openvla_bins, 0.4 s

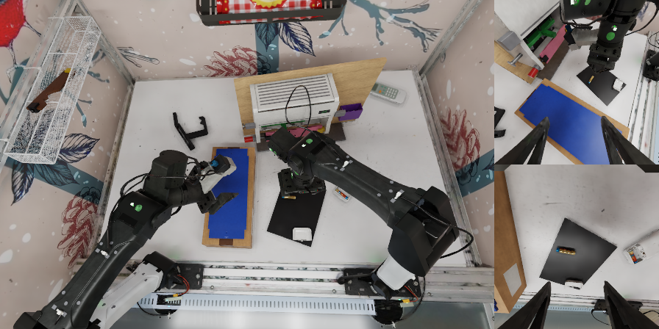R 151 71 776, 10 41 91, 99 -15 -4, 71. L -52 50 696, 72 -11 68, 48 79 -38, 71. Camera 853, -8 -39 -92

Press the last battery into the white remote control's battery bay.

120 134 140 129 141 157 194 128 128 128 128 128 128 196
